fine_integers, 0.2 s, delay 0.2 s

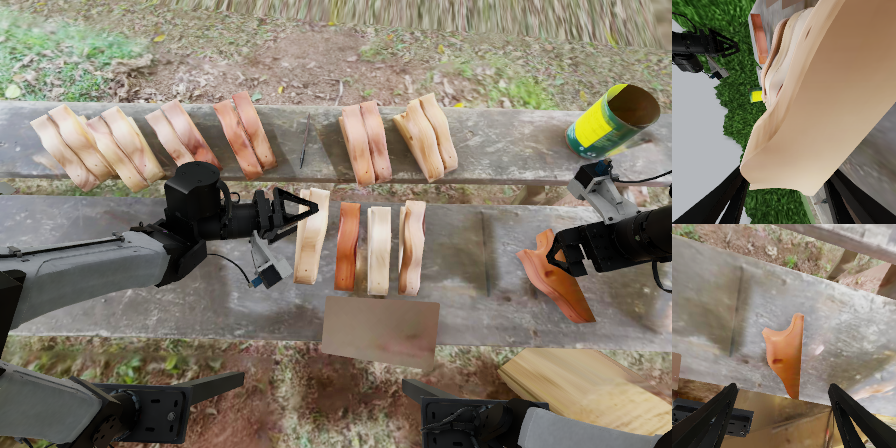R 271 -433 117, 10 2 -99, 24 -97 0, 94. L 330 12 86, 25 -91 -34, 1 35 -94, 71. Camera 114 -57 630, 35 2 -94, 4 -100 -1
27134,-43304,11705,-31019,-3857,-1617,9378,33047,1226,8568,-1990,24034,-16633,7115

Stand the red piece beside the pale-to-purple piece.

27641,-43648,7500,-31206,-3899,-1917,9460,33298,251,7729,-1899,23763,-16616,2992
